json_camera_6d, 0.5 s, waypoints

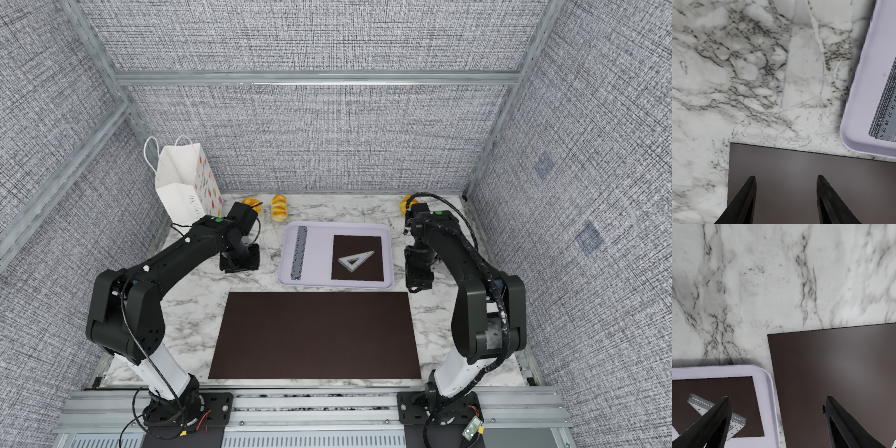R 217 155 857, 0 64 77, -11 77 -63, 69. L -259 125 889, -2 45 89, 99 -10 7, 43. Camera 876, 0 -64 -77
{"right": {"position": [0.217, 0.155, 0.857], "rotation": [0.994, 0.082, -0.070, -0.108, 0.766, -0.634], "gripper": 0.069}, "left": {"position": [-0.259, 0.125, 0.889], "rotation": [-0.124, -0.888, 0.442, 0.992, -0.101, 0.075], "gripper": 0.043}}

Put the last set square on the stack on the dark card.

{"right": {"position": [0.217, 0.158, 0.861], "rotation": [0.994, 0.081, -0.071, -0.108, 0.754, -0.648], "gripper": 0.070}, "left": {"position": [-0.260, 0.124, 0.889], "rotation": [-0.124, -0.890, 0.438, 0.992, -0.099, 0.079], "gripper": 0.044}}
